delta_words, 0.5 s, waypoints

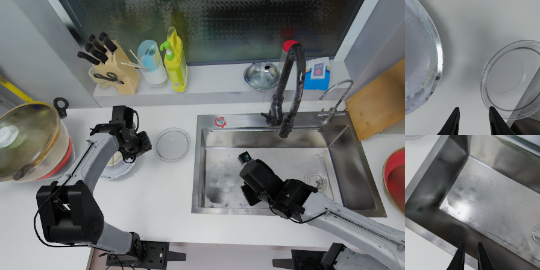R 84 737 223, -24 86 45, 89 1 45, 17. L -296 750 370, 7 97 25, 91 -17 39, 37. Camera 1068, -9 87 49, 99 10 0

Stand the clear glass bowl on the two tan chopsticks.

R right 0 open 1 L right 29 down 15 away 6 tipaway 3 ccw 4 tipright 3 open 1
